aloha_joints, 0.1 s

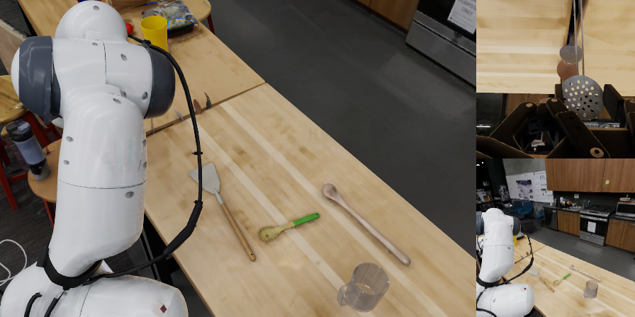R joints 36 38 32 -102 -83 114 125, 438 544 129, 73 -15 -67, 19 98 -1, 48. Camera -12 -292 919, 46 47 -75, 71 -71 0
[0.636, 0.665, 0.555, -1.783, -1.450, 1.998, 2.180, 0.54]

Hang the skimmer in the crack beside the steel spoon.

[0.656, 0.792, 0.498, -1.697, -1.536, 2.045, 2.236, 0.10]
